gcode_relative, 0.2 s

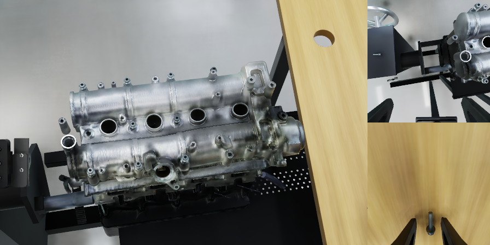R 187 -438 18, 0 1 -100, 4 -100 -1, 34. L 272 276 296, 43 -2 -90, 0 -100 2, 92. Camera 0 2 987, 44 -2 -90, -1 -100 1

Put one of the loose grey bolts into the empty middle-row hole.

T1 G91 G1 X-0.6 Y0.3 Z-4.8 A0.7 B0.6 C-0.2 S33.4
